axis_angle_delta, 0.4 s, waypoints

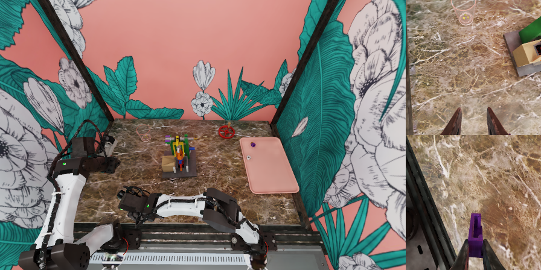R 115 228 78, 25 52 -82, 90 -44 0, 16. L 269 323 222, 56 -10 -82, -18 -98 0, 32. Camera -122 -60 910, 63 -1 -78, 1 -100 2

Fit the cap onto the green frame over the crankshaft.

right position: 3.1 -2.4 1.3; rotation: 0.77 0.15 -0.62 25.7; gripper: 0.0
left position: 0.0 0.0 0.0; rotation: -0.84 0.08 0.53 0.1; gripper: 3.2
